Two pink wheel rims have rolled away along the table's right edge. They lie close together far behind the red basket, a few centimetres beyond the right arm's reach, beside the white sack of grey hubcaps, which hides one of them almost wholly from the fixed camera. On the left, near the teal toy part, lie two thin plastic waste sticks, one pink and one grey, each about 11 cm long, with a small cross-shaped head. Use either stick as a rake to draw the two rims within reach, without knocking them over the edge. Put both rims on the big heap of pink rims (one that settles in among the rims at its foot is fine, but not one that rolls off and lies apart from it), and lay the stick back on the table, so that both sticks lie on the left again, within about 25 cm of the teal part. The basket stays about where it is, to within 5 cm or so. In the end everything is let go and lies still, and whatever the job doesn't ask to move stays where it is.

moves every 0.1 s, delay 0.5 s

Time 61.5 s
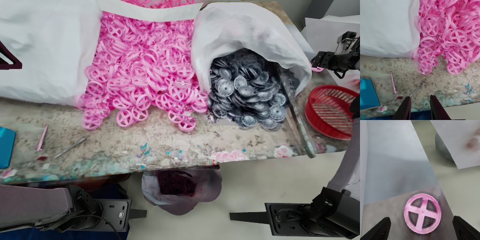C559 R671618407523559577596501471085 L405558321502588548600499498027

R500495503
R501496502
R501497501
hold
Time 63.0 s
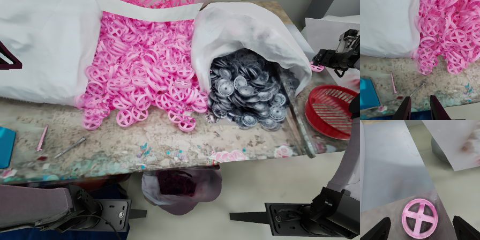C559 R672617409526557578595499468085 L405558321502588548600499498027

R500509502
R499509500
R499511500
R498511499
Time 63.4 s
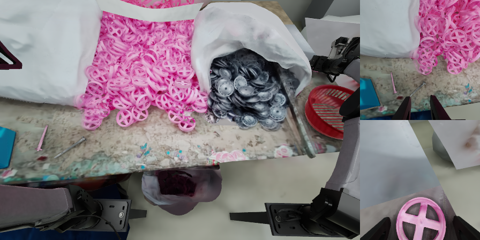C559 R672628410526558577595499469085 L405558321502588548600499498027

R498511499
R499510499
R499509499
R499508498
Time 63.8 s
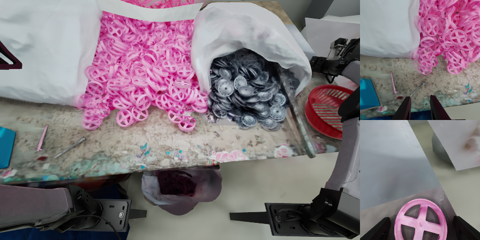C559 R673627411526556578595499469085 L405558321502588548600499498027

R499508498498500501460
R499508498497499501460
R499508497497500501479
R499507497497500501483
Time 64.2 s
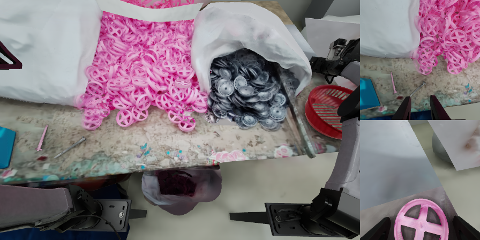C559 R673628411526556579595499469085 L405558321502588548600499498027

R499507496497500501483
R499507496497500501483
R498496495498500501490
R498485494499500500490
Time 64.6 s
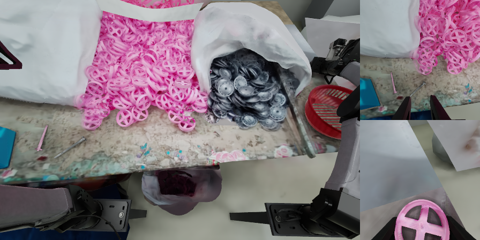C559 R673628412526555579595499469064 L405558321502588548600499498027

R497467493502500499490
R497448491504500498490
R497438493506500497490
R500428497508500495490
R502429501510500494490
R504431504511500494490
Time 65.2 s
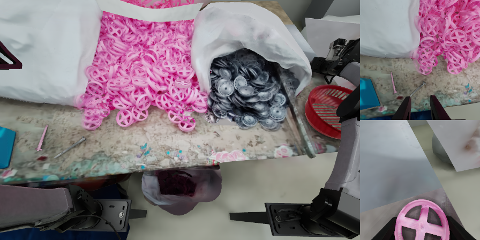C559 R672628411526556579595500469064 L405558321502588548600499498027

R504436505511500494490
R504440505511499494490
R504441505510499494490
R504441505510499494490
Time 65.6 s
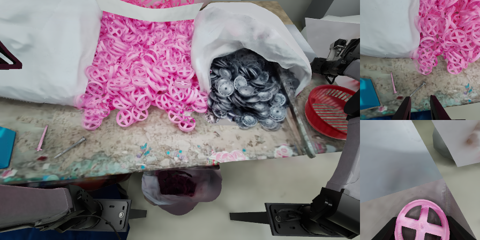C559 R671626408525559576595500468064 L405558321502588548600499498027

R504442506511499494490
R504449505510500495490
R503463504508500496490
R502480503505500498490
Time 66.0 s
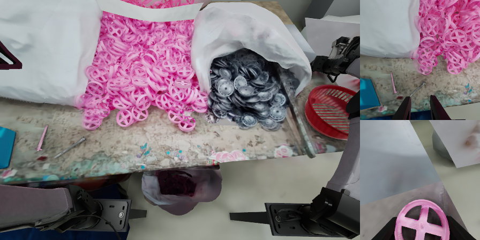C559 R670625408525559577595500468064 L405558321502588548600499498027

R501498501
R500508500
R500509500
R500508500
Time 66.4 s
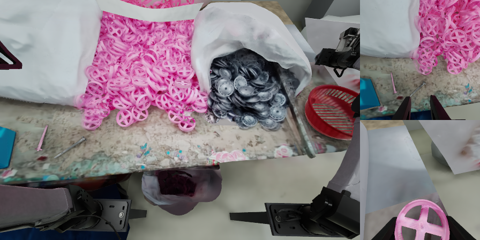C559 R671611409528551581595498468064 L405558321502588548600499498027

R500508500
R500508500
R499508500
R500507500
R500507500
R500507500
R497500493
R495494485498501501490
R489477469
R487442459502503499490
R486407452507504496490
R489389450511505494490
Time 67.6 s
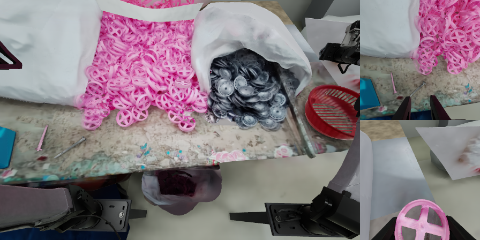C559 R671609409529549582595498468064 L405558321502588548600499498027

R484397448510504495490
R478417446507502497490
R460438451503497499490
R444451455500491501490
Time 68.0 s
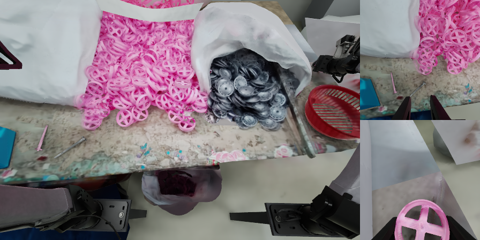C559 R664613396525560576595500469064 L405558321502588548600499498027

R434457460499487501490
R425459464499483501490
R418461465498480501490
R416464463498480501490
